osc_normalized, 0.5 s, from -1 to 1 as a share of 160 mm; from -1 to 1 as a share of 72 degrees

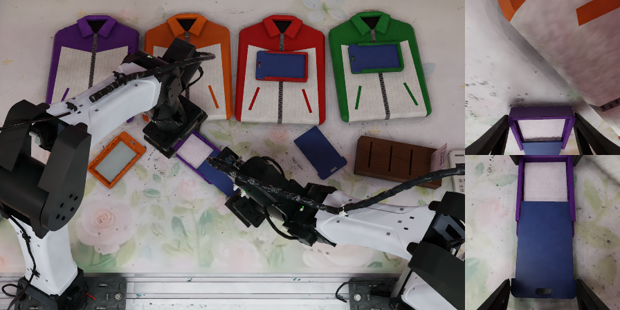R 205 -8 20, 38 45 -81, 77 -64 0, 67. L 303 109 19, -11 -13 -98, 77 -64 0, 66. Camera 1 -2 872, 30 1 -95, 0 -100 -1

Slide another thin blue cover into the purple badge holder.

[0.041, 0.040, 0.014, -0.013, 0.011, -0.001, -0.36, 0.000, 0.000, -0.001, 0.000, 0.000, 0.000, -0.22]
